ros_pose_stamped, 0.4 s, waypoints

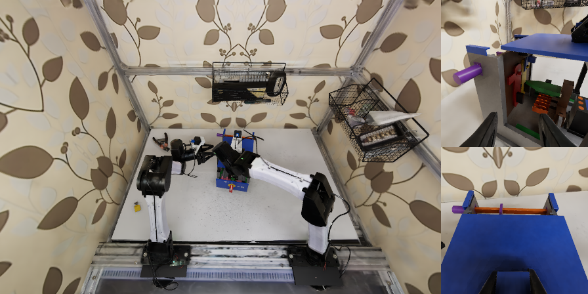R 399 3 219, 85 -15 -51, -17 -99 1, 26. L 456 123 144, 30 -95 -4, -95 -30 -1, 45. Camera -127 70 889, 63 1 -78, 1 -100 -1
right_pose: {position: {x: 0.3987, y: 0.0034, z: 0.2187}, orientation: {x: 0.866, y: -0.069, z: 0.493, w: 0.047}}
right_gripper: {position: 0.0258}
left_pose: {position: {x: 0.4560, y: 0.1233, z: 0.1444}, orientation: {x: 0.582, y: -0.428, z: 0.560, w: 0.406}}
left_gripper: {position: 0.0450}

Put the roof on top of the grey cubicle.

right_pose: {position: {x: 0.4128, y: 0.0045, z: 0.2101}, orientation: {x: 0.866, y: -0.069, z: 0.493, w: 0.042}}
right_gripper: {position: 0.0002}
left_gripper: {position: 0.0448}
